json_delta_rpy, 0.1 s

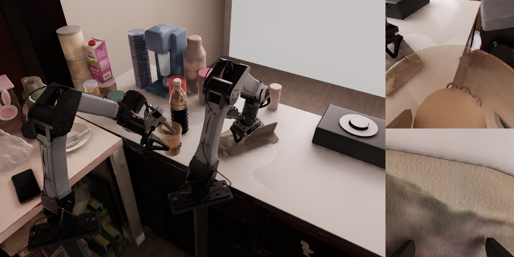R 237 -477 19, 15 6 -99, 45 -89 2, 70. L 172 -161 136, -47 -79 -39, -86 51 0, 79. Camera -616 -38 837, 75 -20 -63, -28 -96 -2

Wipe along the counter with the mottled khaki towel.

{"right": {"position": {"x": 6.8, "y": 1.9, "z": -0.6}, "rotation": {"roll": 0.3, "pitch": -0.3, "yaw": 2.8}}, "left": {"grip": 0.85}}
